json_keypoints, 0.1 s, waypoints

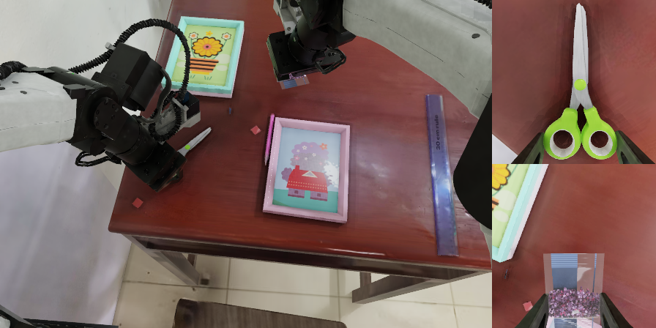R 471 -36 79, 32 17 -93, 36 -93 -4, 49. L 297 177 23, 15 -15 -98, -63 -78 2, 68. Camera 53 0 564, 42 6 -90, 7 -100 -3
{"right": {"points": [432.2, -56.0, 190.8, 458.7, -3.9, 80.5, 483.2, -68.0, 77.5]}, "left": {"points": [279.2, 195.0, 140.2, 269.7, 143.0, 23.9, 324.7, 211.0, 21.9]}}

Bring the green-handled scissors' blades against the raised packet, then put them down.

{"right": {"points": [467.2, -81.9, 158.6, 495.1, -51.5, 42.3, 497.7, -109.4, 42.2]}, "left": {"points": [283.8, 190.5, 133.0, 277.7, 139.1, 17.1, 331.8, 201.9, 16.0]}}
